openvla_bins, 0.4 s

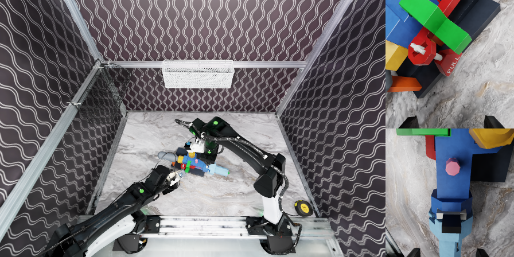R 76 145 766, 1 61 79, 29 -76 58, 45. L -99 247 818, 38 -1 93, 46 87 -18, 58. Camera 890, 0 -62 -79

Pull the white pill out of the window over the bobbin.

128 128 128 128 128 128 120 145 136 140 128 124 72 155
